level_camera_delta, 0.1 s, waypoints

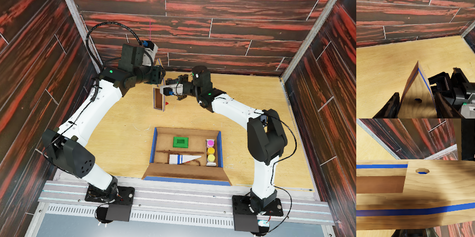R -43 629 595, -84 27 48, 4 -84 54, 19. L -73 548 582, 45 55 70, 89 -22 -39, 46. Camera 883, 1 84 55, 100 -1 0

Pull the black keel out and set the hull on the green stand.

R503531492492500492487 L500487505506499497482
